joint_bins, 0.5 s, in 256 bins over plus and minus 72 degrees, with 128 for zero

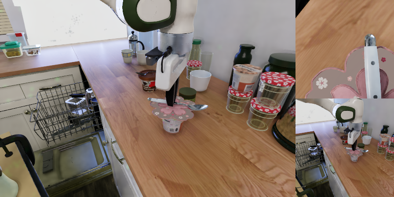R joints -34 5 4 -114 1 121 -93, 503 -291 106, 0 0 -100, 95 33 0, 14. Camera 129 -542 384, 62 59 -51, 68 -73 -2

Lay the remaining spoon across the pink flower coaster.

129 128 127 128 128 128 128 25
